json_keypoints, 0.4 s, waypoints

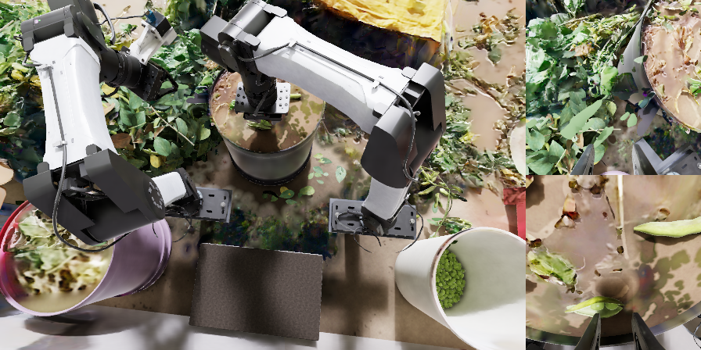R 178 43 348, -6 -6 -100, -1 -100 6, 30. L 233 263 382, 34 -32 -88, -55 -83 9, 36. Camera -83 -1 923, 23 7 -97, 9 -99 -5
{"right": {"points": [185.5, 50.8, 467.6, 178.4, 68.3, 346.5, 177.9, 18.3, 349.6]}, "left": {"points": [192.1, 301.6, 487.8, 217.5, 239.9, 384.2, 248.1, 286.4, 379.1]}}

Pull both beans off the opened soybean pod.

{"right": {"points": [190.2, 55.3, 474.2, 189.6, 78.8, 353.8, 188.1, 27.8, 354.6]}, "left": {"points": [199.0, 319.8, 495.6, 231.3, 272.0, 386.7, 251.7, 323.8, 384.3]}}
